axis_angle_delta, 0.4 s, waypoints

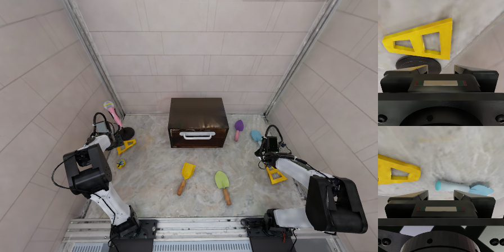R 332 -388 77, 47 -38 -80, 79 58 19, 42. L 431 507 74, 48 26 -84, -46 89 1, 42. Camera -51 60 811, 64 -1 -77, -1 -100 0

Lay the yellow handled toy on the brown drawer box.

right position: -0.1 -0.8 0.0; rotation: 0.40 0.24 -0.88 5.0; gripper: 4.3
left position: 0.4 0.8 -1.3; rotation: -0.23 -0.38 0.90 1.2; gripper: 4.2
